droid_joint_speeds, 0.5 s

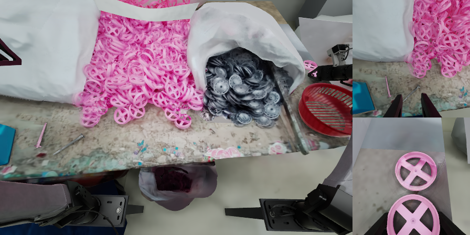R joints -35 158 142 -36 -26 -30, 582 -623 14, 70 5 -71, 7 -100 -1, 64. L joints 34 86 105 -82 18 31, 292 447 302, 52 -1 -85, -2 -100 0, 27. Camera 6 52 522, 53 1 -85, 2 -100 0

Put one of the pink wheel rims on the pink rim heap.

[0.00, 0.00, 0.02, -0.01, 0.00, 0.00, 0.50, 0.01, 0.00, -0.01, 0.01, 0.00, 0.00, 0.70]
